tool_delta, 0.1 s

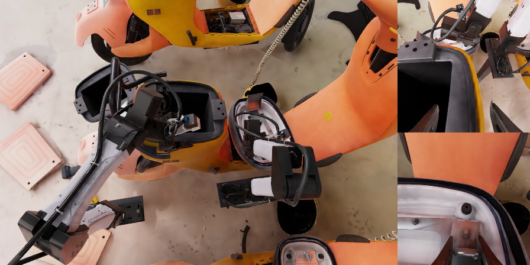R 399 886 186, 80 58 13, 30 -21 -93, 27. L 17 654 164, 78 63 2, 9 -8 -99, 59. Camera 1321, 8 96 26, 100 -8 0

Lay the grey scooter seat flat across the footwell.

R481522513492501509473 L496498513497499499501
